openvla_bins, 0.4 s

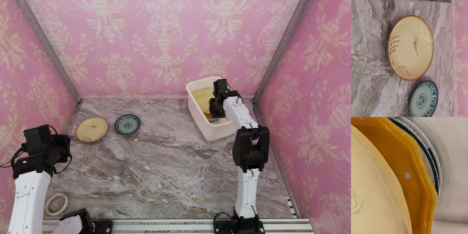R 202 -26 989, -4 21 98, 8 97 -21, 4. L -442 104 750, -22 -12 97, 9 -99 -10, 29. Camera 883, 0 -62 -78

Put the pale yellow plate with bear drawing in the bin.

128 136 133 123 129 127 0 128 128 128 128 128 128 81
